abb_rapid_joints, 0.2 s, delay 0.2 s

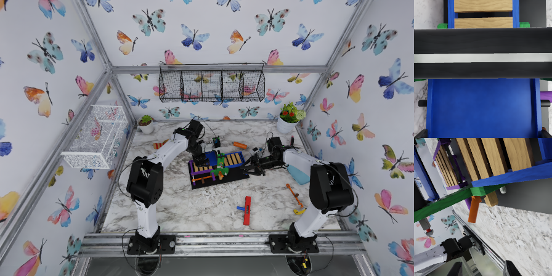R joints 7 101 63 -41 -58 28, 306 -119 114, -1 86 -51, -26 -49 -83, 34. L joints -25 110 92 -54 22 50, 364 70 123, 9 -45 -89, -98 -20 0, 82. Camera -117 68 881, 63 0 -78, -1 -100 0
T_ROB_R: MoveAbsJ [7.1,101.0,62.6,-41.1,-58.1,27.9], vmax, fine, tool0;
T_ROB_R: g_MoveTo 34.4;
T_ROB_L: MoveAbsJ [-25.1,110.5,91.8,-54.2,22.3,50.1], vmax, fine, tool0;
T_ROB_L: g_MoveTo 82.0;

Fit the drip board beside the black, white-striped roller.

T_ROB_R: g_MoveTo 34.5;
T_ROB_L: MoveAbsJ [-26.3,111.9,94.3,-54.5,22.3,48.5], vmax, fine, tool0;
T_ROB_L: g_MoveTo 41.3;
